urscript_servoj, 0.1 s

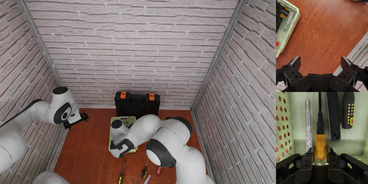R joints -7 21 10 -134 -8 154 4, 349 73 51, 0 0 -100, 7 -100 0, 21. L joints 34 -37 28 -147 18 113 88, 370 326 314, 0 0 -100, -57 82 0, 85. Camera -121 -52 1157, 69 0 -73, 2 -100 1
servoj([-0.1187, 0.3591, 0.1663, -2.3429, -0.1350, 2.6964, 0.0633]) # right
rq_move(192) # right
servoj([0.5855, -0.6471, 0.4972, -2.5728, 0.3209, 1.9685, 1.5279]) # left
rq_move(0) # left

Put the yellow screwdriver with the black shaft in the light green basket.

servoj([-0.1202, 0.3492, 0.1690, -2.3447, -0.1308, 2.6887, 0.0625]) # right
rq_move(150) # right
